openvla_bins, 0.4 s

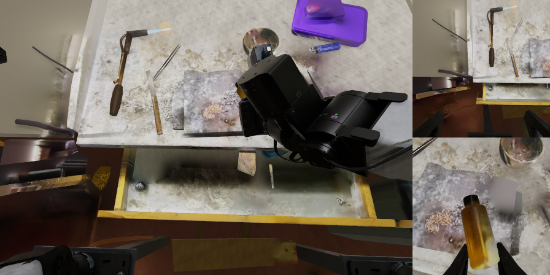R 103 -69 473, -12 -32 94, 98 -21 5, 34. L -291 -95 257, 3 -11 99, 100 0 -3, 95. Camera 514, -2 -36 -93

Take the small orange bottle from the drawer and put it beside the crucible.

116 93 141 128 128 132 80 128 128 128 128 128 128 255
